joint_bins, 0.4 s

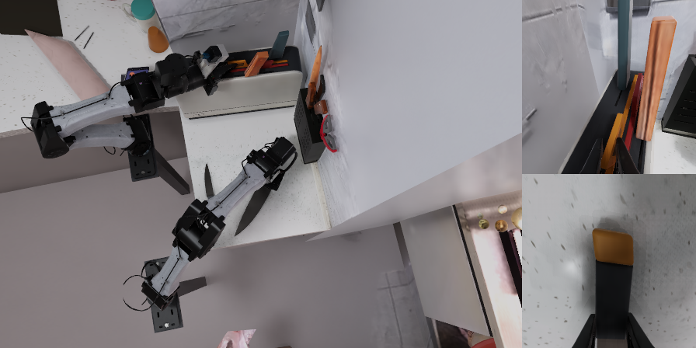R joints 37 134 107 -59 -1 -18, 370 52 20, 4 6 -100, 81 -58 0, 29. L joints 13 52 43 -8 -5 4, 329 319 290, 91 30 -29, 28 -96 -10, 14. Camera 302 -201 1382, 4 19 -98, 98 -20 0

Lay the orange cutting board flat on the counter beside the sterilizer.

128 125 134 119 129 128 0 130 132 157 104 130 128 15
